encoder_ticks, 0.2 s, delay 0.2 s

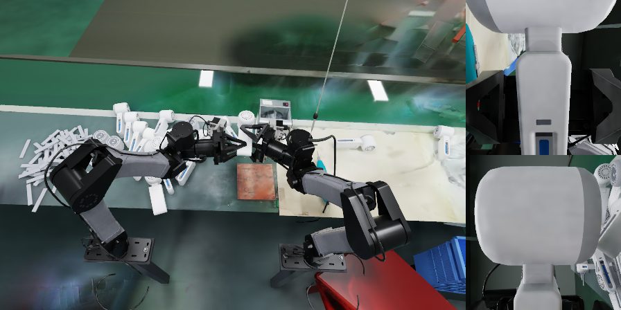R joints 20 78 30 45 -41 89, 313 -74 220, 48 87 -4, -5 -1 -100, 76. L joints -41 97 46 51 42 -92, 271 -68 221, 12 -99 -1, 2 -1 100, 21. Camera -173 -40 851, 55 0 -84, 4 -100 2
2274,2939,2392,2559,1583,3062,76,1584,3153,2573,2633,2529,1007,21

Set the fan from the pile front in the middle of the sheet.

2273,2943,2393,2563,1592,3065,14,1584,3153,2573,2633,2529,1007,0
